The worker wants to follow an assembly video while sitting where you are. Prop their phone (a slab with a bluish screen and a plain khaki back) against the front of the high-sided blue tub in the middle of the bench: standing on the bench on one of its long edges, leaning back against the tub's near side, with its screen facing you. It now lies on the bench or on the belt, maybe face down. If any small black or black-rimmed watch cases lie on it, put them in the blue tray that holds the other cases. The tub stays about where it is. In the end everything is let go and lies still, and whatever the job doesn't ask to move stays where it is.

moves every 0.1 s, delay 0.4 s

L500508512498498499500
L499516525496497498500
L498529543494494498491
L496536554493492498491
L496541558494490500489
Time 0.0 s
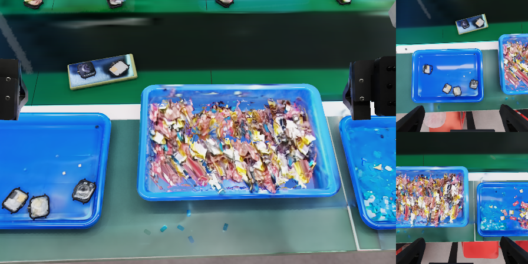C561 R567600322500588548600499503092 L438599319499587549600501501092

L495542557494489502493
L498543555495489503491
L499544554495490503494
L500543554497489503492
L501542554499489503495
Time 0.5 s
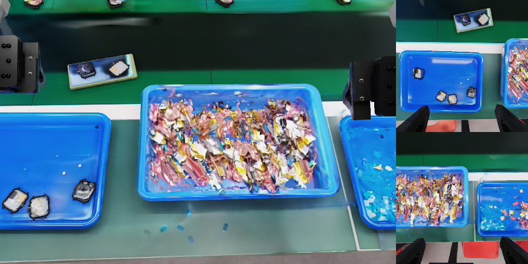C561 R567600322500588548600499503092 L438614335501593537600497507079

L503542555501489504493
L504541556503488504500
L503536562507487504500
L501531567510485504500
L499524571514484503500
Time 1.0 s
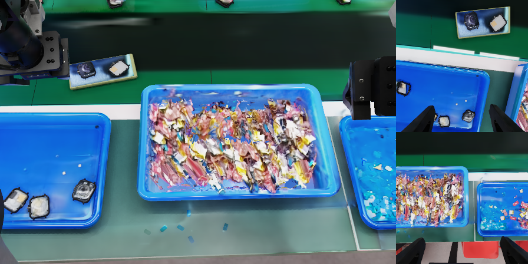C561 R567600322500588548600499503092 L439636354497597525598499517066

L498520573516484503500
L498526564514485503500
L499533556511486502500
L500536530502492501500
L501534510496498500500
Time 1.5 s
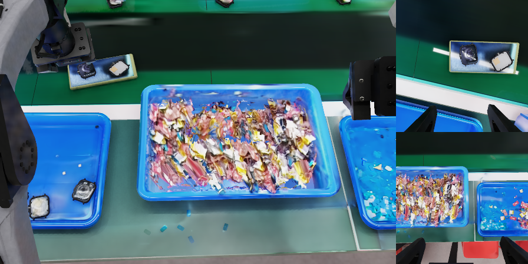C561 R567600322500588548600499503092 L441653377491595530595499531063

L500519500496500501500
L499507500
L499503501
L499503501
L499502501
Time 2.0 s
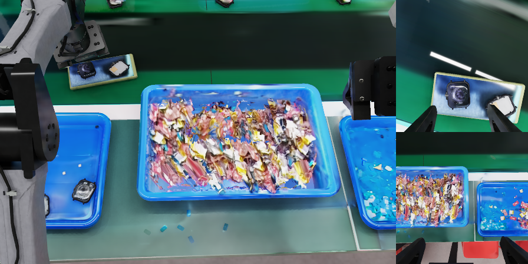C561 R567600322500588548600499503092 L441666391488593534591497540063

L499503501
L499502501
L500503501
L499502500
L499502498
L500501498
L499500498
L500500498
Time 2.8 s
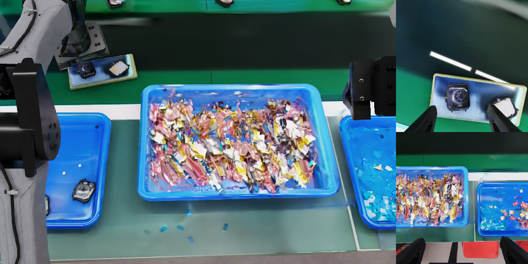C561 R567600322500588548600499503092 L441667391488593534591497540063

L500501498
L500501498
L501501498
hold
hold
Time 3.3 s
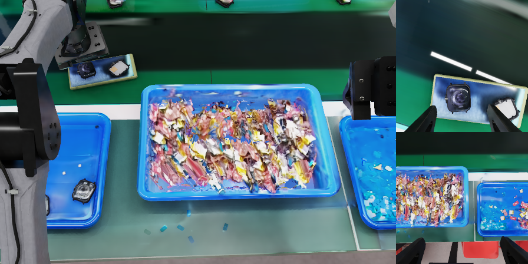C561 R567600322500588548600499503092 L441667391487593534591498541063

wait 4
L497504502499500500500
L493508505
L492511506498500500500
L491512504497500499500
L493511501
L494510499497499499500
L493510498
L493511498498499499500
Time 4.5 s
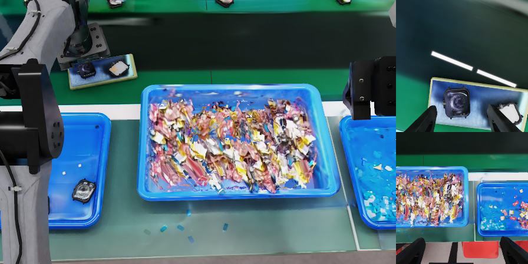C561 R567600322500588548600499503092 L441669392487594533592499540063

L493508498
L494509497498498499500
L494512496497498499500
L493513496497498499500
L493513496497498499500
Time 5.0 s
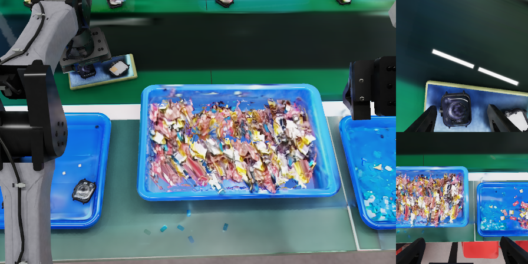C561 R567600322500588548600499503092 L441673393487595530592500539063

L494510497
L494510497
L494510497
L494510496498498499500
L493510496497498499500
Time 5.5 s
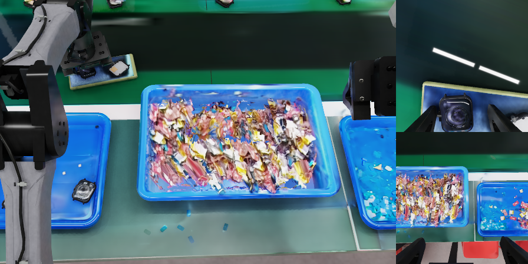C561 R567600322500588548600499503092 L441676392487595528592501539063

L493510496497498499500
L494509497498498499500
L494509497
L494509497
L494509496
L494509496498498499500
L495509496
L495509496
L495509496
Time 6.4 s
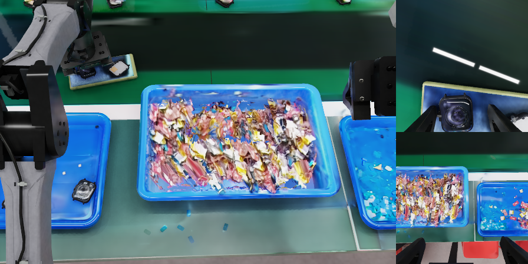C561 R567600322500588548600499503092 L441676392488595528592501539063

L495509496498499500460
L495509496498499500460
L496506495498499500460
L497506495497499499464
L497507495497499499464
L497506495498499500464
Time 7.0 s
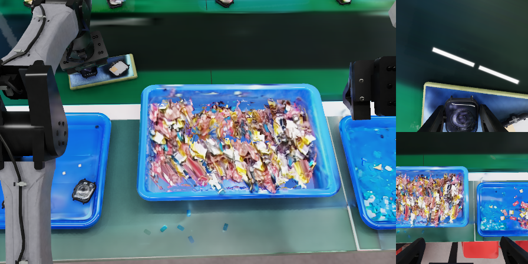C561 R567600322500588548600499503092 L441676392488595528592500539040

L497500498
L497495499500499500490
L497480498503499500490
L497466497505499500490
L492448490509502500490
L487429484513505500490
L490431491514505500490
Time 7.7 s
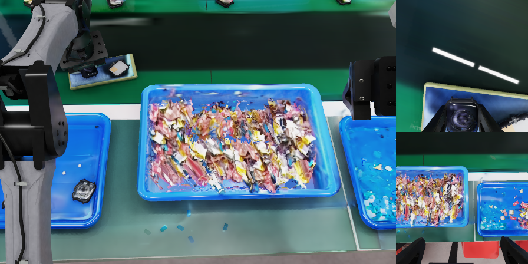C561 R567600322500588548600499503092 L441676392488595528592500539037

L496425497518507500490
L503431495519510500490
L506442485515511499490
L506444481516511499490
L504445482518510499490
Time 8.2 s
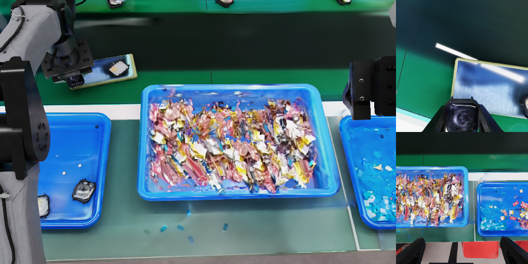C561 R567600322500588548600499503092 L435672382487596524592503540037

L504448479517510499490
L504450479518510499490
L504454479518510499490
L505459475518510499490
L505464475518509500490
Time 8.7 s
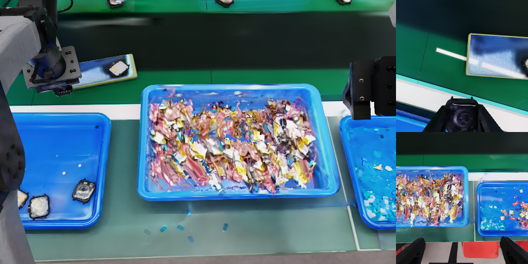C561 R567600322500588548600499503092 L433663370488595529594502533037

L506468476518509500490
L506471477518510501490
L506471491517509500490
L509481497514509500490
L513492500511510499490
